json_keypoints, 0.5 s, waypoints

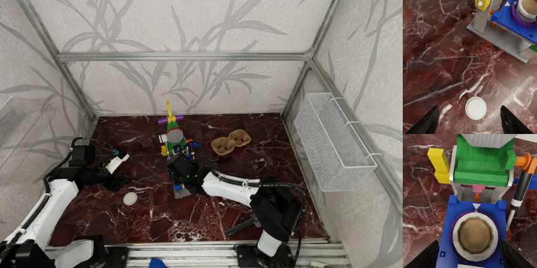R 311 10 131, 67 27 -69, 38 -93 0, 76. L 268 241 153, 44 -41 -80, -65 -76 3, 73. Camera -121 -72 892, 63 0 -78, -1 -100 0
{"right": {"points": [230.8, -21.7, 214.3, 293.1, 54.8, 130.9, 329.0, -33.9, 131.2]}, "left": {"points": [215.6, 290.3, 248.6, 237.8, 205.9, 153.9, 298.6, 276.7, 151.2]}}

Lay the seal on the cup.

{"right": {"points": [229.9, -107.9, 274.5, 268.3, 8.3, 228.1, 306.7, -72.8, 174.4]}, "left": {"points": [234.4, 248.0, 181.0, 206.9, 209.3, 61.3, 262.4, 284.7, 60.8]}}
